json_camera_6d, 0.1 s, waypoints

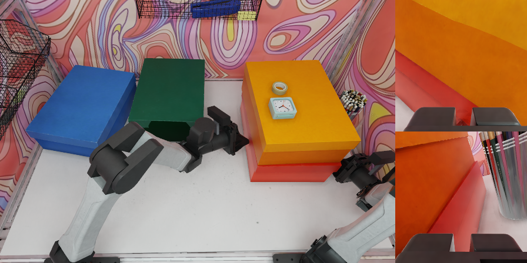R 428 99 836, -37 -65 67, 88 -2 47, 0. L 164 36 853, 89 -26 37, 45 42 -78, 0. Camera 768, 1 -60 -80
{"right": {"position": [0.428, 0.099, 0.836], "rotation": [0.289, -0.763, -0.579, 0.882, -0.023, 0.471], "gripper": 0.000}, "left": {"position": [0.164, 0.036, 0.853], "rotation": [-0.047, -0.867, -0.496, 0.452, 0.424, -0.785], "gripper": 0.000}}

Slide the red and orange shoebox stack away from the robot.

{"right": {"position": [0.406, 0.102, 0.840], "rotation": [0.339, -0.771, -0.538, 0.829, -0.025, 0.558], "gripper": 0.000}, "left": {"position": [0.182, 0.048, 0.861], "rotation": [0.011, -0.849, -0.529, 0.397, 0.489, -0.777], "gripper": 0.000}}
